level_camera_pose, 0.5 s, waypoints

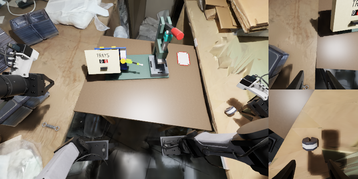R 464 444 125, -5 99 12, 83 -2 55, 60. L -318 371 193, 5 85 53, 100 0 -9, 40. Camera 599, 1 91 41, 100 -1 0
R616611281495599512583498555060 L421593298505585553600500491040

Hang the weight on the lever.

R616625282496599512582497557061
